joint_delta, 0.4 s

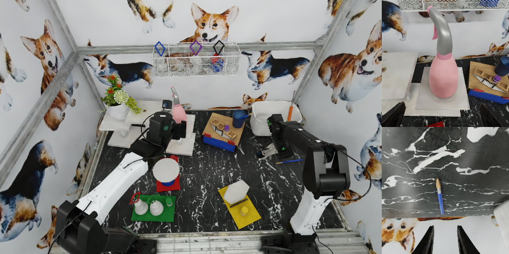R joints -1 108 78 -54 26 -97, 369 -381 81, 10 -44 -89, 99 10 6, 30. L joints -29 78 69 -15 -17 -8, 401 136 303, 91 -16 -39, -18 -98 0, 91. Camera -129 67 884, 65 -1 -76, -3 -100 -1

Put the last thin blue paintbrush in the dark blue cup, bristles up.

R498527500498488489499 L500500500500500500501
